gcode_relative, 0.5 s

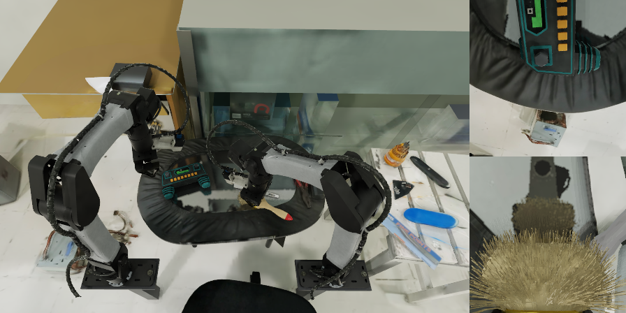R 224 -86 54, 0 0 -100, 88 -48 -1, 48. L 293 238 160, 0 1 -100, -96 -28 0, 93. Camera -163 -11 872, 56 -1 -83, 0 -100 1

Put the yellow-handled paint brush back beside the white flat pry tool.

T1 G91 G1 X48.3 Y-24.4 Z1.4 A-0.1 B0.0 C-13.1 S43.6
T2 G91 G1 X0.0 Y0.0 Z0.0 A0.0 B0.0 C0.0 S92.9
